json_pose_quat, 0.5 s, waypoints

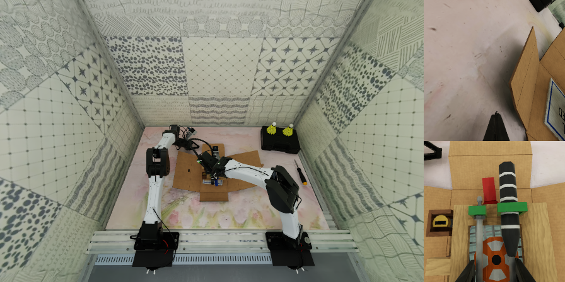R 350 33 90, 60 1 -80, 1 -100 0, 38. L 538 146 27, 8 -87 -49, -72 -39 57, 0. Camera -94 53 859, 63 0 -77, 0 -100 0
{"right": {"position": [0.350, 0.033, 0.090], "rotation": [0.003, -0.949, -0.003, -0.316], "gripper": 0.038}, "left": {"position": [0.538, 0.146, 0.027], "rotation": [0.451, 0.800, -0.322, 0.230], "gripper": 0.000}}

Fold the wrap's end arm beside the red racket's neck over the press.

{"right": {"position": [0.350, 0.029, 0.090], "rotation": [-0.010, -0.948, -0.002, -0.317], "gripper": 0.026}, "left": {"position": [0.538, 0.144, 0.027], "rotation": [0.458, 0.797, -0.319, 0.229]}}
